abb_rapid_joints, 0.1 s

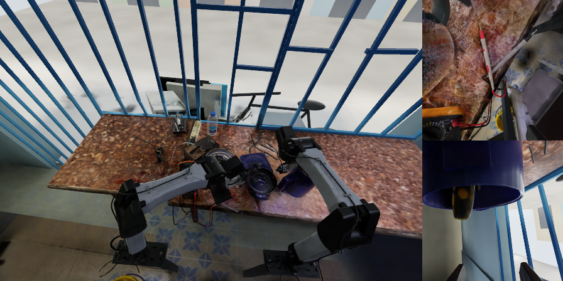R joints 12 93 87 -69 56 -103, 348 -380 271, 31 -79 -53, 94 32 8, 50. L joints -57 104 95 -70 -2 9, 212 -8 171, 14 -15 -98, -91 -41 -6, 59. Camera -83 30 858, 65 2 -76, 6 -100 2
T_ROB_R: MoveAbsJ [11.7,92.6,87.5,-69.3,56.4,-103.4], vmax, fine, tool0;
T_ROB_R: g_MoveTo 50.3;
T_ROB_L: MoveAbsJ [-56.9,103.6,94.8,-69.9,-1.8,8.9], vmax, fine, tool0;
T_ROB_L: g_MoveTo 58.9;

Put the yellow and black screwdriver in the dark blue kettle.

T_ROB_R: MoveAbsJ [16.9,85.6,88.7,-69.3,56.2,-103.0], vmax, fine, tool0;
T_ROB_R: g_MoveTo 63.2;
T_ROB_L: g_MoveTo 59.9;
